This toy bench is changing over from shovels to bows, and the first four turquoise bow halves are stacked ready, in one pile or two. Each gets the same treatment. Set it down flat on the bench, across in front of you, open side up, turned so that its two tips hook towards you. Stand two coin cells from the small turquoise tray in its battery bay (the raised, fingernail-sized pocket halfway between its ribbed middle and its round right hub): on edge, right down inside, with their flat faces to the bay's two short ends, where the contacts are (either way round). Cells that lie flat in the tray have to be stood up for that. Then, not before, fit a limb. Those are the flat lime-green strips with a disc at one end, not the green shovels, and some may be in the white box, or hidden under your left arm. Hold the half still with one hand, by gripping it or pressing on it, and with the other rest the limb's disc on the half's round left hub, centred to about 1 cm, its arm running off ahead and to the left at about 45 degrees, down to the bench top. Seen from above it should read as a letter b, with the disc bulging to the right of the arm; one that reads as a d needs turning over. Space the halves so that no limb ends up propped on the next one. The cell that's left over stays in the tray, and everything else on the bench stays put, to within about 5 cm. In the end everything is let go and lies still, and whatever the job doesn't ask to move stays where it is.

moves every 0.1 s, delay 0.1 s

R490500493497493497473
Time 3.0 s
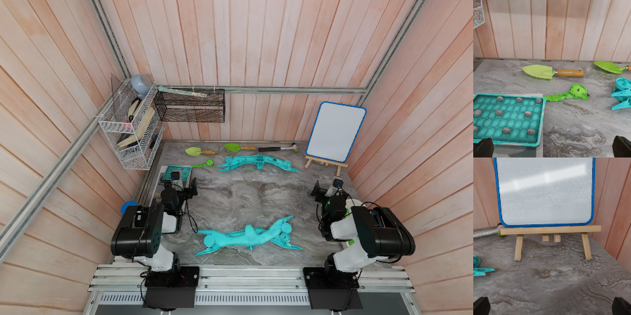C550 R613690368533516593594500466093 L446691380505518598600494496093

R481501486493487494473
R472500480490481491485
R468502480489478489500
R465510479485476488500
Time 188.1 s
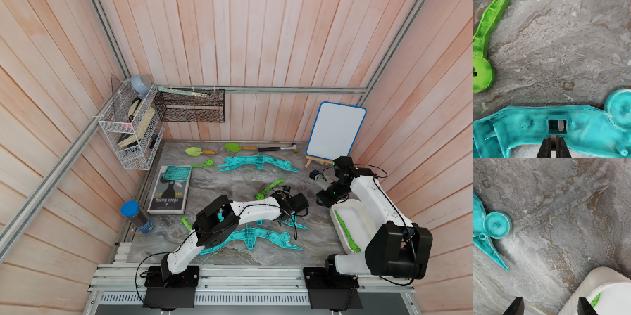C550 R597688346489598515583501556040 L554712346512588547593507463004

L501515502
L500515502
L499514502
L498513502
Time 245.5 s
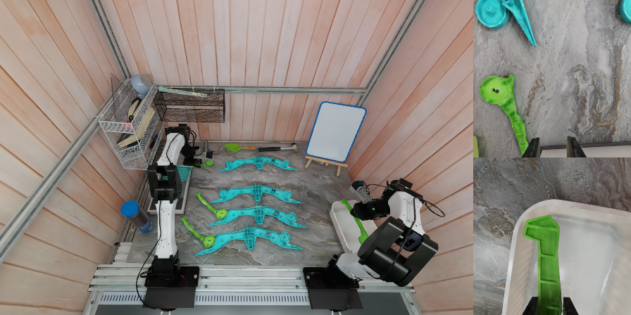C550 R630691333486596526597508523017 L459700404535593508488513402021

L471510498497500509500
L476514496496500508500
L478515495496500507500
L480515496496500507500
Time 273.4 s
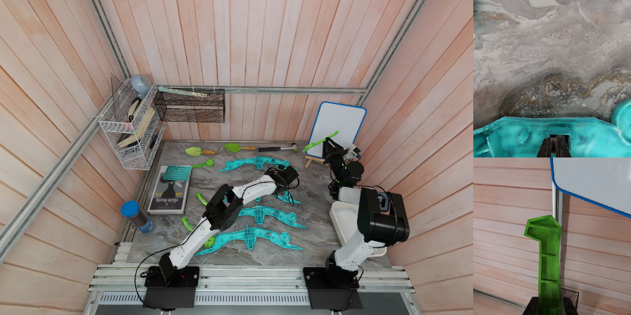C550 R605648399479473594499596527016 L554716378510586549594508467004

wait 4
L501501498
L501501498
L501501498
L502501498
L501501498
hold
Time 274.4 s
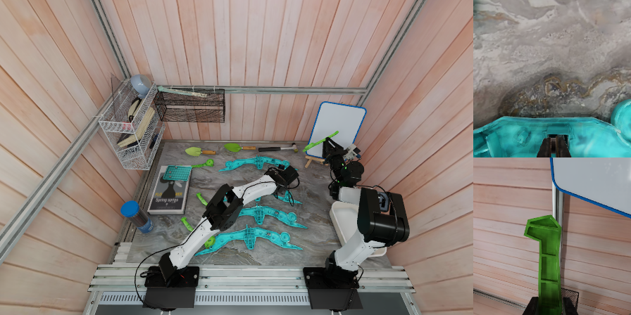C550 R605648399479473594499596527016 L555715378510586549594508467004

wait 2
L500500500
L500498500
L499498500
L498498501
L497498502
L496498502
L496498502
L496498502
L496498502
L497498502
L497498502
L498498501
L498498500
L498498500
L498498500
L498498500
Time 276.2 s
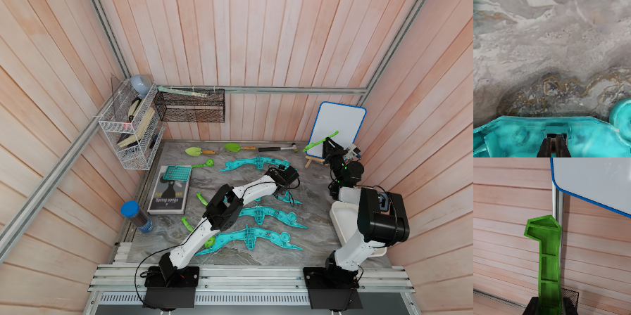C550 R605648399479473594499596527016 L555716378510586549594508467004

L498498500
L498498500
L499498500
L499498500
L499498500
L500499499
L501499499
L502500498
L503500497
L504500497
L504500497
L504500497
L505500498
L505500498
L505500498
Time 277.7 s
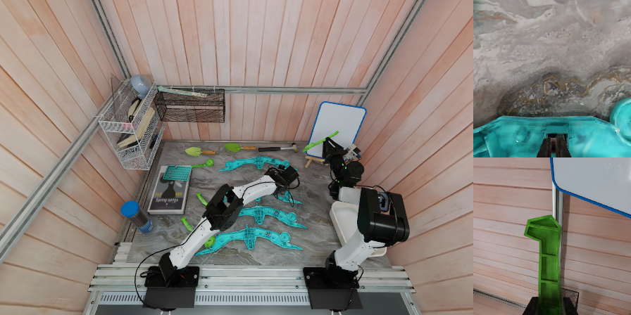C550 R605648399479473594499596527016 L554716378510587549594509466004

L505500499
L507499501
L508498503503500498500
L508498503503500498500
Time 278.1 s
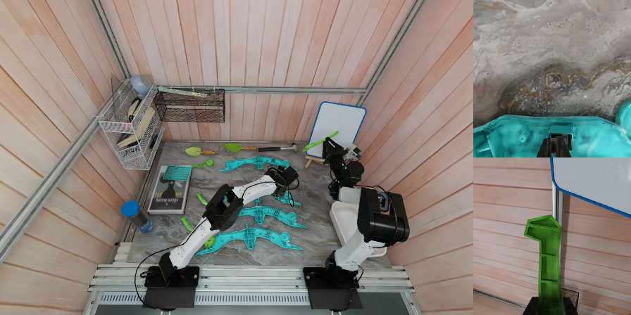C550 R605648399479473594499596527016 L553716376508588547593509466004

L508499503503500498500
L507499504503499498500
L504499504
L501500503
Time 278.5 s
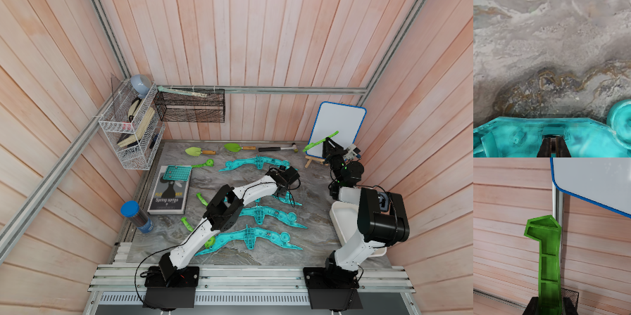C550 R605648399479473594499596527016 L556716376510587548594508466004

L499501503
L499501502
L498502500
L498502500
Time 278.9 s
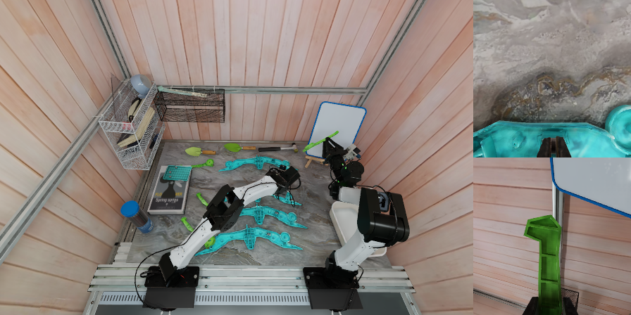C550 R605648399479473594499596527016 L556715377511586549594508466004

L498502499
L498502499
L498502499
L498502499
L499502499
L498496499
L498491499
L497490496
L497489495
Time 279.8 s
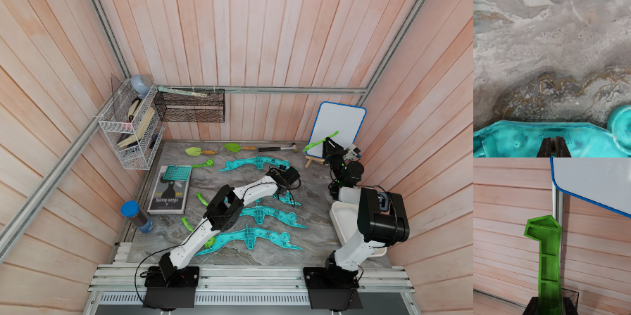C550 R605648399479473594499596527016 L555716377509587549594509467004

L497487495
L496486493
L497482492
L499476494502500497500
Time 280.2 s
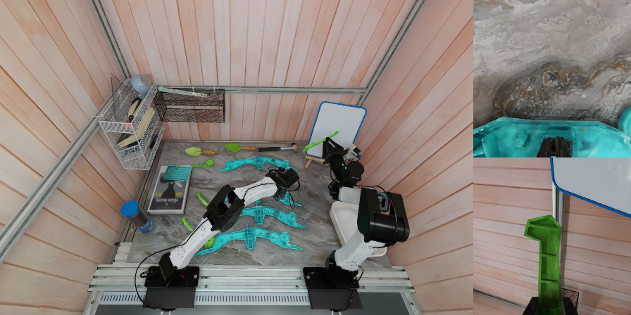C550 R605648399479473594499596527016 L554718375507587548594511467004

L499476495501500497500
L500476498501500497500
L501477499501501496500
L501477499501501497500
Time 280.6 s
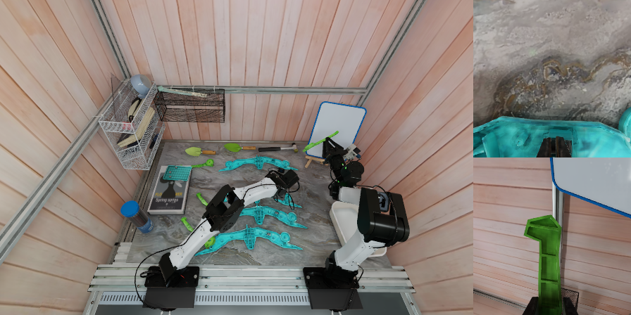C550 R605648399479473594499596527016 L553718374507588548594511467004

L501476499501501497500
L501477499501501497500
L502478499501501496500
L502482499501501497500
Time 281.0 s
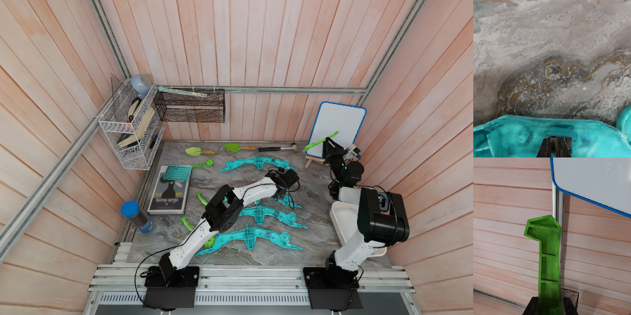C550 R605648399479473594499596527016 L553714374508587549594510467004

L501492499
L500503499
L500507499
L500507499
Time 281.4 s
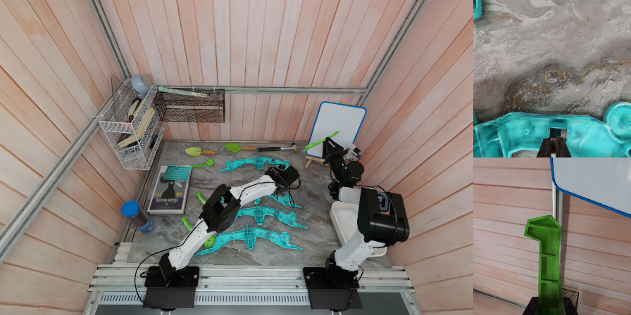C550 R605648399479473594499596527016 L554710374511586549594508466004

L500507500
L500506500
L500506500
L500506500
L500506500
L500505500
L500505500
L500508500
L500510499
L500511499
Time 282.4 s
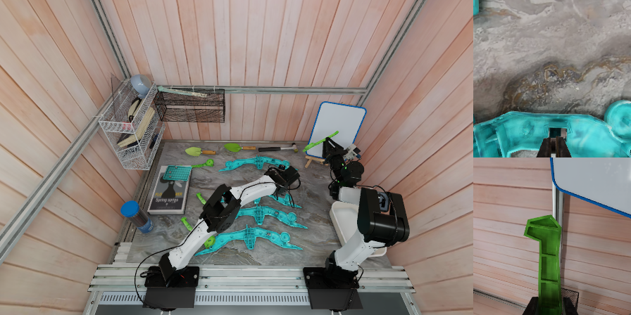C550 R605648399479473594499596527016 L553711374510587549594508466004

L500510499
L501509500
L502508501
L502506501
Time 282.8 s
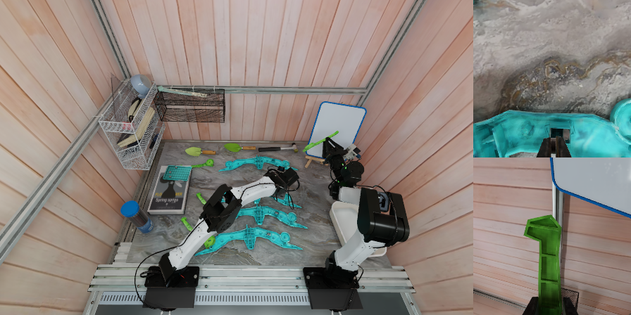C550 R605648399479473594499596527016 L553714374509587548594509466004

L502504500
L501503500
L501503500
L501503500
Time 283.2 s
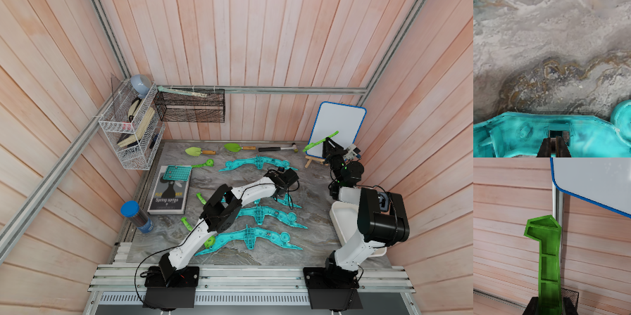C550 R605648399479473594499596527016 L553715374510587548594508466004

hold
hold
hold
hold
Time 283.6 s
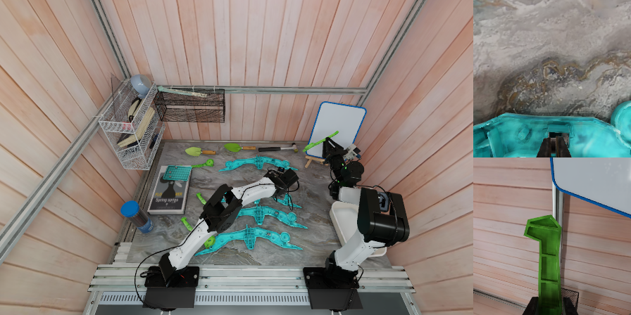C550 R605648399479473594499596527016 L553715374510587549594508466004

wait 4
L500501500
L500502501
L500503501
L501503501
hold
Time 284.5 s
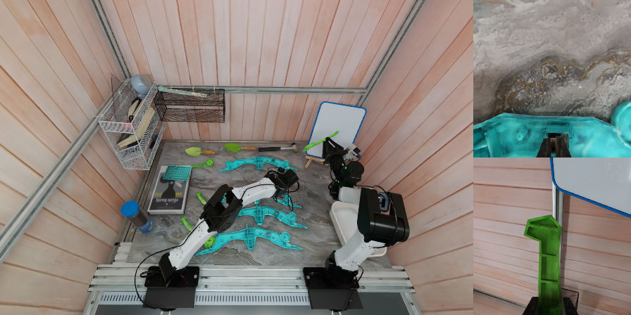C550 R605648399479473594499596527016 L553716374510587548594508466004

hold
hold
hold
L500499500500499500517
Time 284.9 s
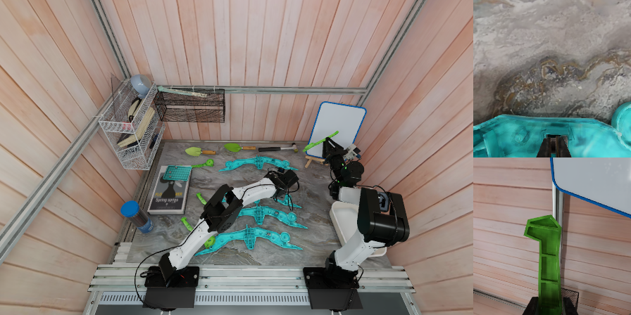C550 R605648399479473594499596527016 L554716374510587549594508466004

L500499500500499500517
L500498500501500500511
L500497501
L500497501
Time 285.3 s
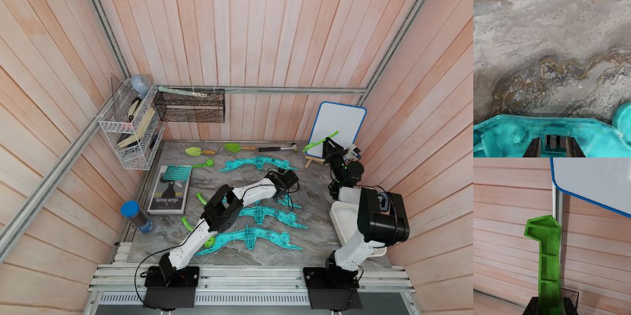C550 R605648399479473594499596527016 L554717373510587549594509466020

L500497501
L500497501
L500497501
L501482502
L502467503
L502468503
L491468498497500492519
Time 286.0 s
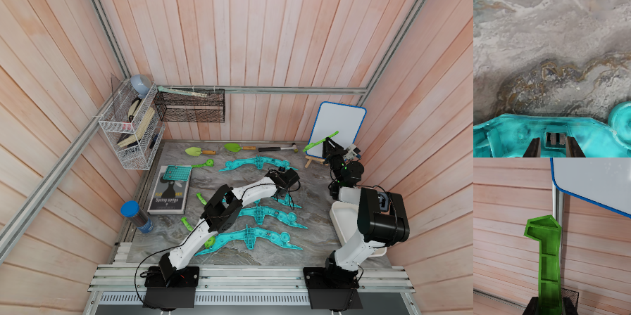C550 R605648399479473594499596527016 L555710375512586550594507466020

L475475490492500488519
L468468486488501481511
L473450494490500473500
L479442498492499468500
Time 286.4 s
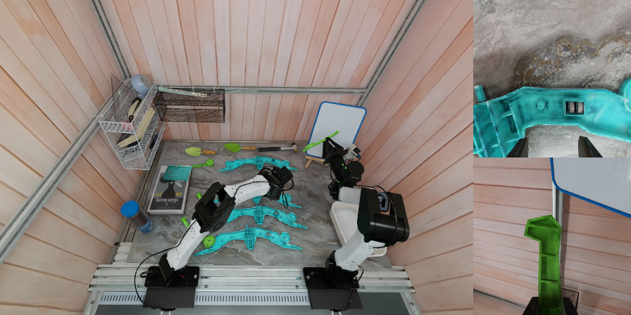C550 R605648399479473594499596527016 L544708370517590540594497467039

L482446494492501467500
L484453489490502468500
L484457488489503469500
R486502495500497500490 L486459489490503471500
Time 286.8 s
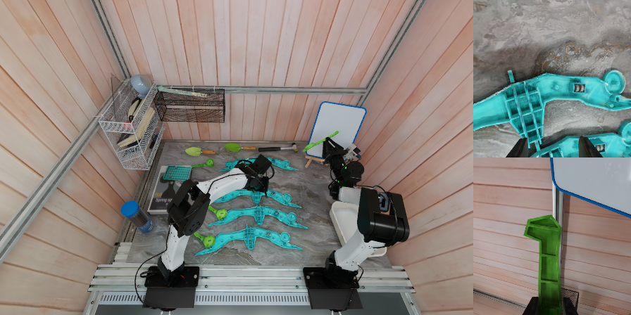C550 R605648399479473594499596527016 L534696369538587532591470472039

R471503490499493500490 L487460488492504473500
R461504487499491500490 L490462488493504476500
R456503485500489500490 L491462487493504476500
R457503484500489499490 L489462488493504476500
